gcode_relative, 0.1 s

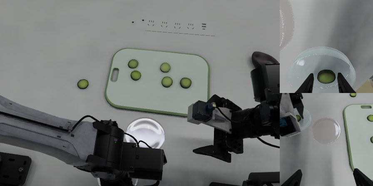R 130 -180 97, 0 69 -72, 100 0 1, 89. L 15 -1 20, -1 0 -100, -92 -38 1, 42. Camera -98 -79 723, 44 7 -89, 14 -99 -1

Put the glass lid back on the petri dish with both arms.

T1 G91 G1 X0.0 Y0.0 Z0.0 A0.0 B0.0 C0.0 S90.0
T2 G91 G1 X-0.2 Y0.8 Z1.3 A0.1 B0.0 C-0.1 S43.5
